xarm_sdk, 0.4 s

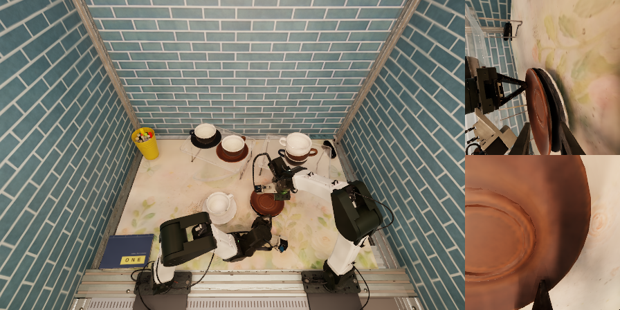R 353 -157 48, 30 0 -95, 95 0 30, 0. L 218 -97 59, 73 -54 -41, -33 24 -91, 29. Camera -132 57 892, 65 -1 -76, -1 -100 0
right.set_servo_cartesian([353.2, -157.3, 48.0, 162.4, 0.1, 89.8])
right.set_gripper_position(0)
left.set_servo_cartesian([218.4, -96.7, 59.4, -114.2, -0.1, -126.5])
left.set_gripper_position(257)

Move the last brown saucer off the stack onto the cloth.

right.set_servo_cartesian([341.8, -166.8, 34.3, 165.3, 2.1, 89.3])
left.set_servo_cartesian([226.2, -92.9, 59.4, -114.2, -0.1, -125.4])
left.set_gripper_position(250)
